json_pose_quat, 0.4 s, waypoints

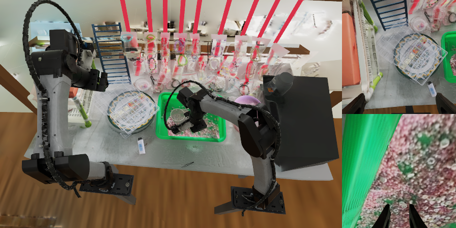R 281 -33 18, -2 -2 -100, 86 51 -3, 27. L 283 356 302, 46 0 -89, -2 -100 -2, 93. Camera -125 49 871, 48 3 -87, 10 -99 2
{"right": {"position": [0.281, -0.033, 0.018], "rotation": [0.005, -0.497, -0.867, 0.015], "gripper": 0.027}, "left": {"position": [0.283, 0.356, 0.302], "rotation": [0.005, -0.972, 0.013, -0.237], "gripper": 0.093}}

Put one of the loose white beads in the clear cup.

{"right": {"position": [0.283, -0.032, 0.018], "rotation": [0.004, -0.497, -0.868, 0.011], "gripper": 0.000}}
